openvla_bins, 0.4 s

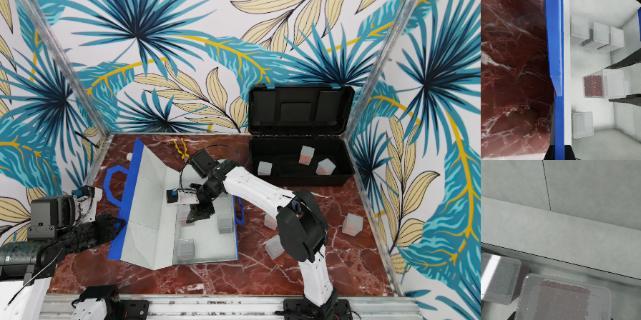R -169 171 809, -62 62 48, -29 -75 59, 53. L -321 171 676, 33 -1 94, 89 -34 -32, 5. Camera 884, 1 -62 -78

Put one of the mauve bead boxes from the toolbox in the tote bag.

127 149 151 127 129 128 111 128 128 128 128 128 128 0
